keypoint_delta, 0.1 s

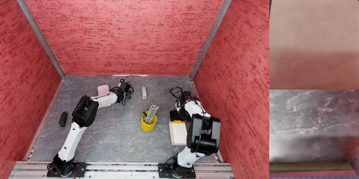R 302 823 399, 1 100 5, 100 -1 -3, 88. L -85 858 650, 0 72 69, 100 1 -1, 86. Camera 882, 1 78 63, 100 -1 0

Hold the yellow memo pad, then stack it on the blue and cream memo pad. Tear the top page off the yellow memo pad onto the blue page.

R498496504538499505455502508 L499498500497500499506501500
